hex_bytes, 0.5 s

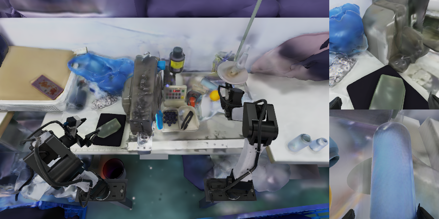R 371 899 632, 24 56 79, 94 -34 -4, 63. L -349 784 395, 63 24 74, 77 -1 -64, 91. Camera 930, -1 85 52, 100 1 0

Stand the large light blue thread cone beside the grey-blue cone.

7FC8047F9800800800529800800800800800800000
